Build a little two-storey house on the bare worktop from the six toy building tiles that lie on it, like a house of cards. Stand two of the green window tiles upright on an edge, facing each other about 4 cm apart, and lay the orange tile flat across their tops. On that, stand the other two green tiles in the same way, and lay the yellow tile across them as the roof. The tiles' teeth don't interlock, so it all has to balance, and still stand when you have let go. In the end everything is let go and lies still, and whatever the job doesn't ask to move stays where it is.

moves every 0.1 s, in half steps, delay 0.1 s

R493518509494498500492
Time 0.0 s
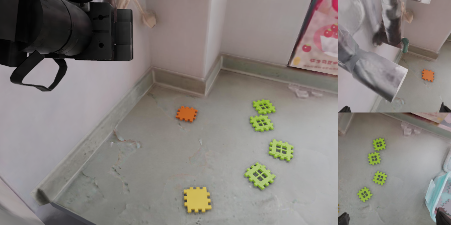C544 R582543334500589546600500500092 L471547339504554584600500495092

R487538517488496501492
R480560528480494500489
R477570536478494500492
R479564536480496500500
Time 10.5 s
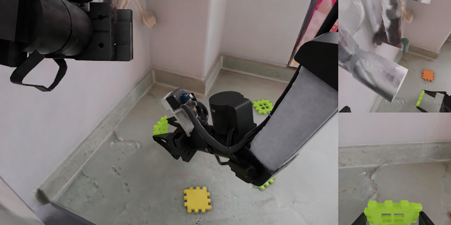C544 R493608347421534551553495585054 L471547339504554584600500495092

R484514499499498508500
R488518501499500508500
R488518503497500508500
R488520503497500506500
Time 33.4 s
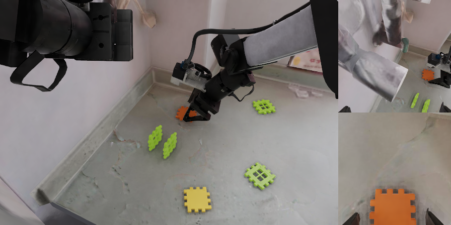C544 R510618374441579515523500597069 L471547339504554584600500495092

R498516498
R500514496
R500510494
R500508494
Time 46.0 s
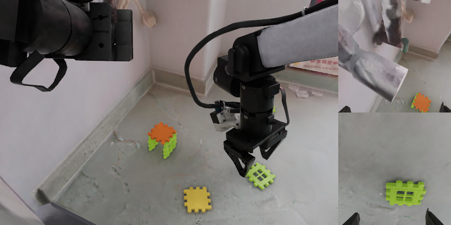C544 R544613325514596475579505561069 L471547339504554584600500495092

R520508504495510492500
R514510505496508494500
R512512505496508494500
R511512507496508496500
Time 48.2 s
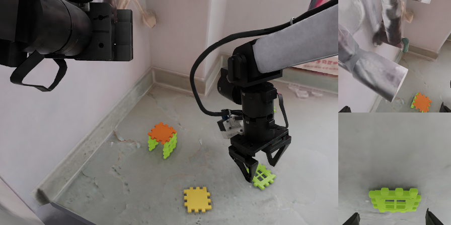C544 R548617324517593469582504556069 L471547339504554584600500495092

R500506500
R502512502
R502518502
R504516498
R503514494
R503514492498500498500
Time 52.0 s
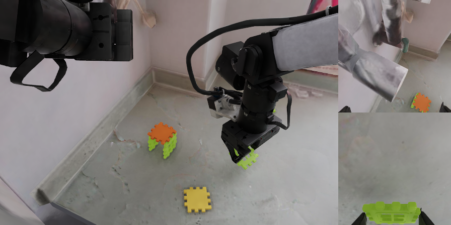C544 R538609332500600500579500562054 L471547339504554584600500495092

R431452512531480532500
R433452510531480532500
R433452510531480532500
R432452508531478532500
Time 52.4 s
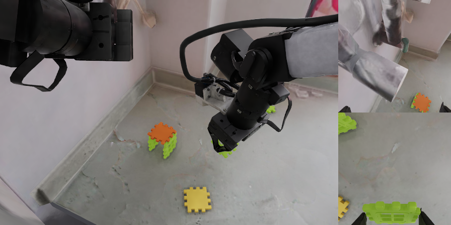C544 R528604336484597518574500567054 L471547339504554584600500495092

R432454508529478532500
R432454508529478534500
R430454508529478534500
R430454506529478534500
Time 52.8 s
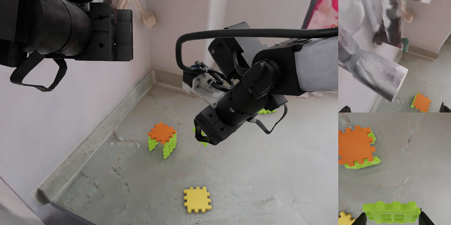C544 R517598340466588533569499573054 L471547339504554584600500495092

R430454506529478534500
R432456506529478536500
R432464504527478536500
R432472502525478536500
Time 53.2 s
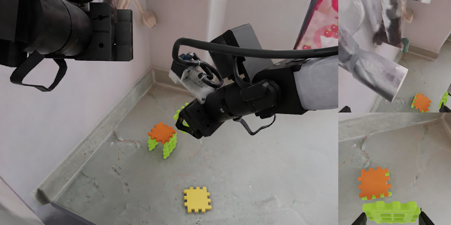C544 R507593344447572545563498578054 L471547339504554584600500495092

R434486501523480534500
R440506499517482531500
R457520491508484519500
R465522489505486518500
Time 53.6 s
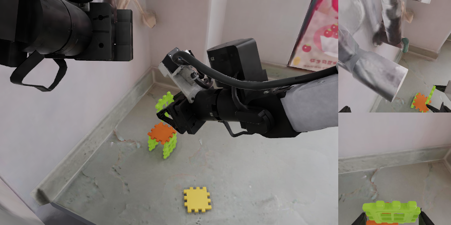C544 R496591348430550551557496582054 L471547339504554584600500495092

R467512491508486519500
R469514490505488518500
R477516488501490512500
R483516487499490508500
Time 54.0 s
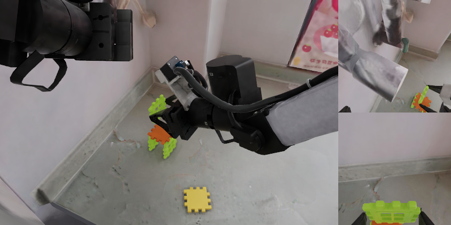C544 R493593349424540551554496584054 L471547339504554584600500495092

R487514489501492508500
R489516489500492506500
R491518491500494504500
R491514491500494504500
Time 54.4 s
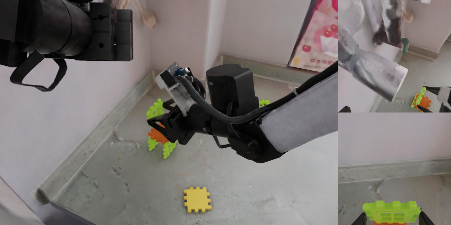C544 R492596348422537550552497585054 L471547339504554584600500495092

R491508493500496504500
R493504493
R493500493
R493498493
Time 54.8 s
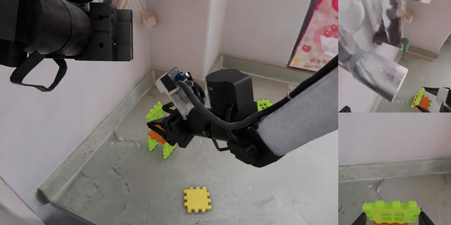C544 R492597348421536550552497585054 L471547339504554584600500495092

R493498493
R493498493
R493500493
R496500494
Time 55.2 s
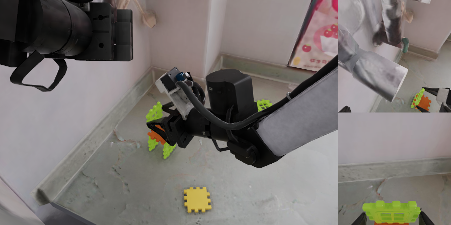C544 R491597348421536549552497586054 L471547339504554584600500495092

R498500496
hold
hold
hold
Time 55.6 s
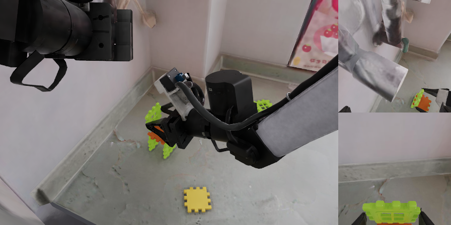C544 R491597347420536548551497586054 L471547339504554584600500495092

hold
R500506500
R500512500
R502516502498498500500
R502516502
R502510502
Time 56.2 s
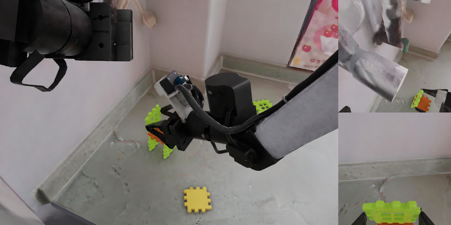C544 R490599347419536547550498587054 L471547339504554584600500495092

R504506504
R506504503
R506502505
R504500506
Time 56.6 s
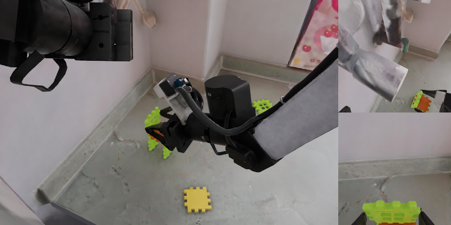C544 R490599347419536547550498587054 L471547339504554584600500495092

R504500506
R505500508
R504500506
R502500504
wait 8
R500498502502500500516
R500498500502500500516
R500498500502500500509
hold
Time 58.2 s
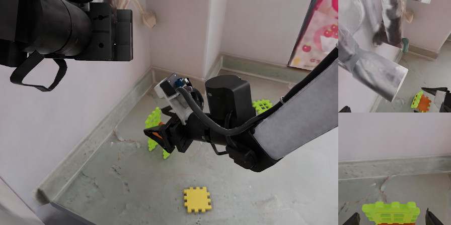C544 R490599347419536547550498587069 L471547339504554584600500495092

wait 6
R510492495
R521484488502500502500
R535478483502498498500
R541468481500494496500
R545468490495486484500
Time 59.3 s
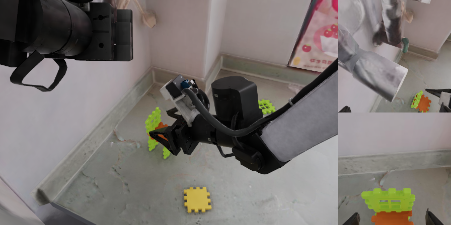C544 R496599345421539547550499586069 L471547339504554584600500495092

R550472498492480475500
R550466518496474472500
R545450536504468476500
R548456542508464473500
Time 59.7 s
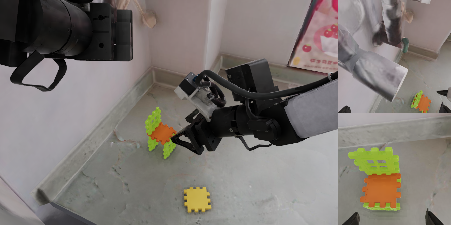C544 R506603345427560534546506589069 L471547339504554584600500495092

R548466544508462471500
R548484546507462467500
R552496548505462465500
R556498550507464463500
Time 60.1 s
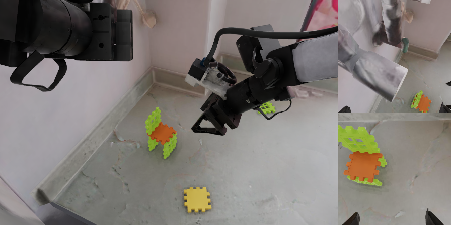C544 R516601350436575518534507594069 L471547339504554584600500495092

R561500555509464461500
R565504555509466459500
R569508557507466457500
R573510554506468455500
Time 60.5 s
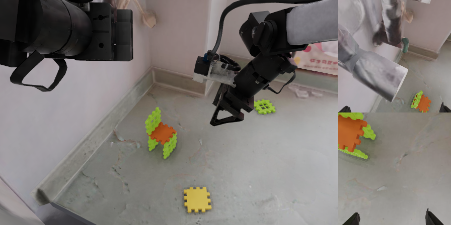C544 R527603357452588503518507598069 L471547339504554584600500495092

R577512556508468453500
R579512554508470453500
R580514552506470451500
R582514551506470449500
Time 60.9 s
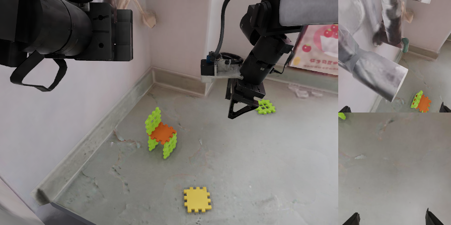C544 R538605365473596498505503600069 L471547339504554584600500495092

R584514549506470449500
R586514547506472449500
R586514547506472447500
R586514545506474447500
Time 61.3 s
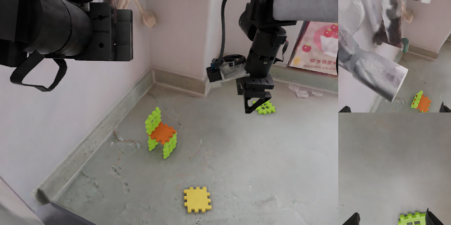C544 R549609373497600499492501600069 L471547339504554584600500495092

R580514540506476449500
R562508527503480460500
R554508524503482464500
R546508524505484467500
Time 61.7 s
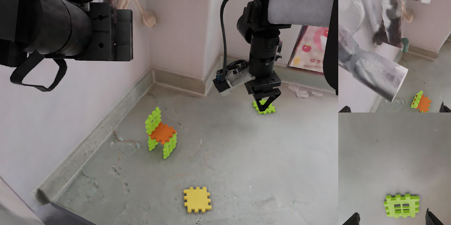C544 R557612376515599500482503598069 L471547339504554584600500495092

R540508523506486471500
R535510513502488474500
R526516504498490480500
R520524498497492482500
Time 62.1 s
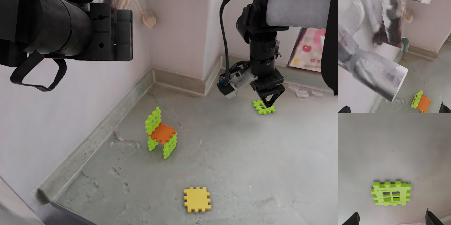C544 R561612380526596507476500597069 L471547339504554584600500495092

R516528495495494486500
R511530493495494486500
R511528493495494488500
R509524491495496488500
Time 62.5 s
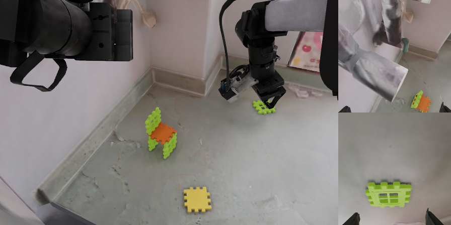C544 R564615381531595509474500597069 L471547339504554584600500495092

R507518491493496491500
R505514492493498493500
R503512492496498494500
R503508494496498496500
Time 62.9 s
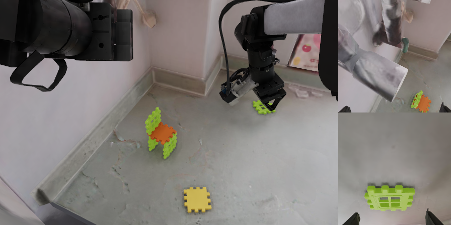C544 R564616381533594508474501596069 L471547339504554584600500495092

R503508492496498496500
R502506494
R502506494
R500506494
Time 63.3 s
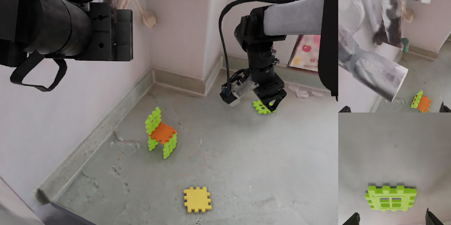C544 R565617381534594508473502596069 L471547339504554584600500495092

R500504496
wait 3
R498506500
R496512500
R496516498
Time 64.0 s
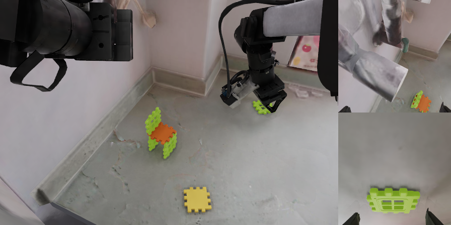C544 R565618380535594507473503596069 L471547339504554584600500495092

R496514500
R496510504
R498508504
R498506504
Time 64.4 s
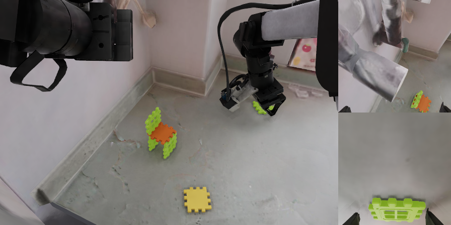C544 R565620380535594506473504596069 L471547339504554584600500495092

R498504504
R498502504
R498502504
R498502504
R498502504
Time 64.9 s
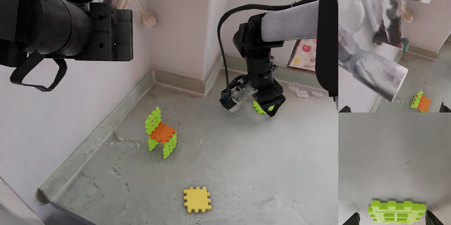C544 R565620380535594506473504596069 L471547339504554584600500495092

hold
hold
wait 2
R498500500500500500495
R498500500500500500495
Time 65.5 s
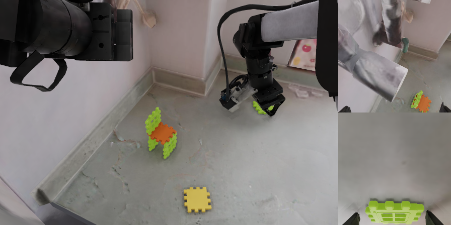C544 R565621380535594507473503596067 L471547339504554584600500495092

R498500500500500500490
R498500500500500500490
R500500500500500500490
R500500500500500500490
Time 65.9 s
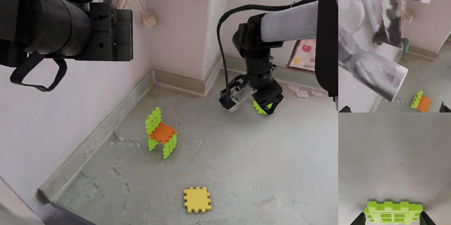C544 R565621380535593507473503596054 L471547339504554584600500495092

R500500498500500500490
R500500498500500500495
R500500498498500500495
R497482506502502502495
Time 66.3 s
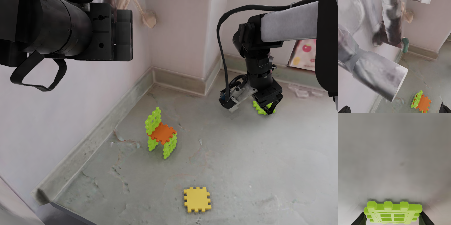C544 R565621380535593507473503596054 L471547339504554584600500495092

R493464517508502505505
R483454511505508516500
R472446504504512528500
R456442498503518538500
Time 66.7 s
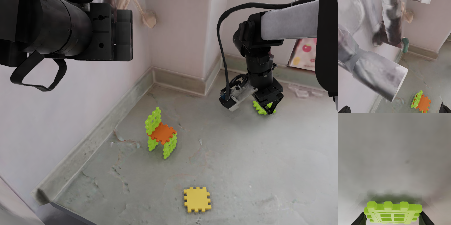C544 R563619379532595504474505596054 L471547339504554584600500495092

R445440488504524546500
R433432485506528550500
R426424484510528553500
R422416478512530553500
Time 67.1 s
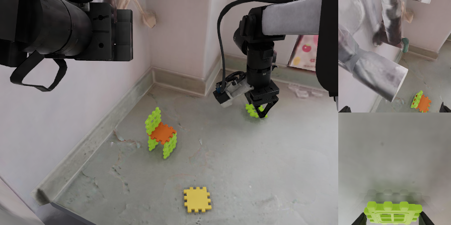C544 R555617374513599496483506598054 L471547339504554584600500495092

R423422470508530553500
R421432464506530554500
R417436465507528556500
R415434463507528556500
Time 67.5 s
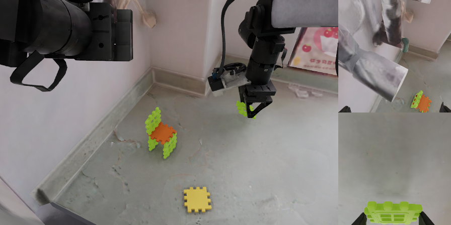C544 R547612368492600496494504600054 L471547339504554584600500495092

R413430463509528555500
R413430461509528555500
R412430459509528555500
R412430459509528555500
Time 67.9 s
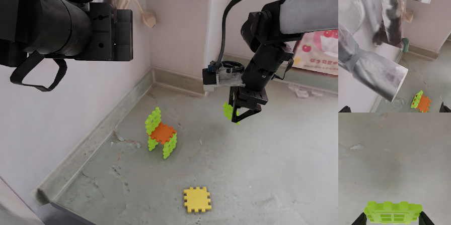C544 R536608361469595501506501600054 L471547339504554584600500495092

R414428459509528555500
R416428457507526556500
R418430457507526556500
R420432454507526556500
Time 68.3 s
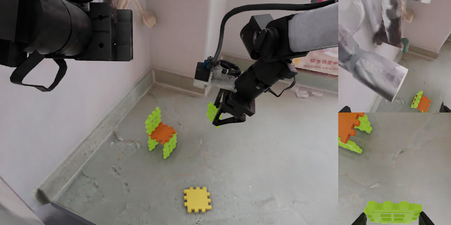C544 R523603355446583515520495598054 L471547339504554584600500495092

R424436452504526554500
R426438452502526554500
R430444454502526552500
R436452455500524550500
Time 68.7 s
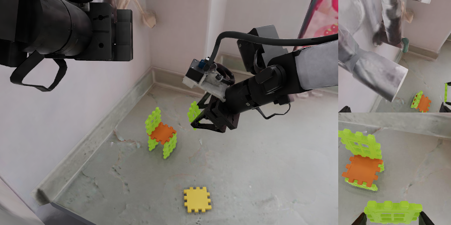C544 R511598349429564530532491594054 L471547339504554584600500495092

R447462462500524544500
R464470473497522534500
R474476482498522528500
R481476492502522528500
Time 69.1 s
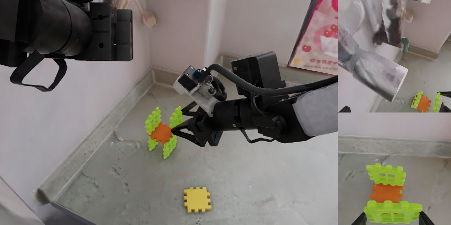C544 R502596343421549538541495591054 L471547339504554584600500495092

R484478495504520526500
R492486499499516518500
R496498502497512512500
R500502506499510508500
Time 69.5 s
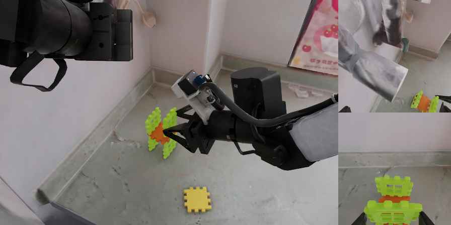C544 R500595341419539544546496589054 L471547339504554584600500495092

R498504506501508508500
R498504504501508508500
R498502504500506506500
R500496504500506506500
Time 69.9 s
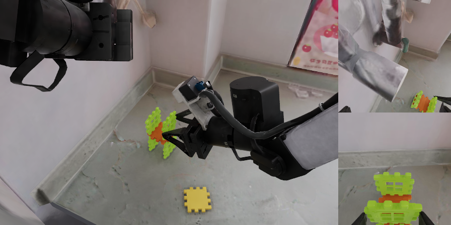C544 R499598341419537546548497588054 L471547339504554584600500495092

R500488506500504506500
R500486506500504504500
R498484506
R498484506
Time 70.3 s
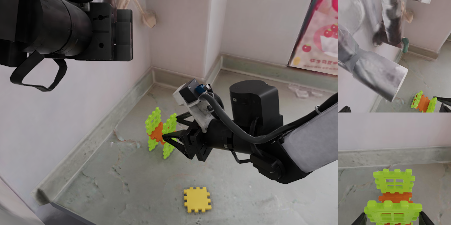C544 R500599341419537546549498587054 L471547339504554584600500495092

R498484506
R498484506
R498484504
R498484504
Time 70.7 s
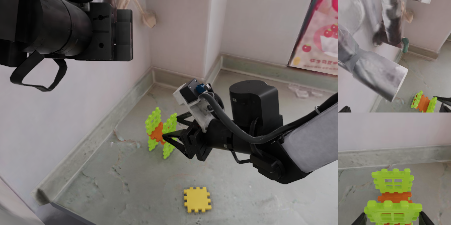C544 R500599341420537547550499587054 L471547339504554584600500495092

R498484504
R498488504
R498492504
R498494504
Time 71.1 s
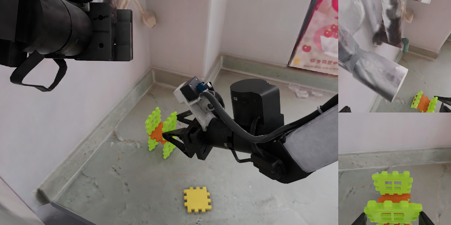C544 R500597341420536547550498587054 L471547339504554584600500495092

R498494504
R498494504
R498496502
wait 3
R500506500
R498512500
R498514500
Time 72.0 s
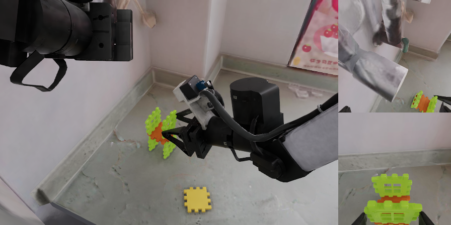C544 R499596342419535548550498587054 L471547339504554584600500495092

R500522498
R500532496
R502530496
R502530494496498496500
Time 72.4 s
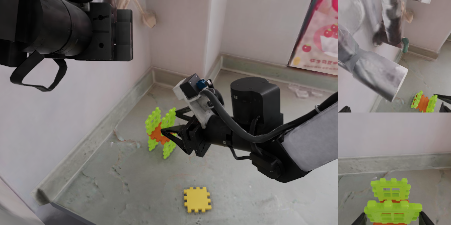C544 R499596342419533548550497586054 L471547339504554584600500495092

R502526494
R503526494496500496500
R503526494496500496500
R503526494496500496500
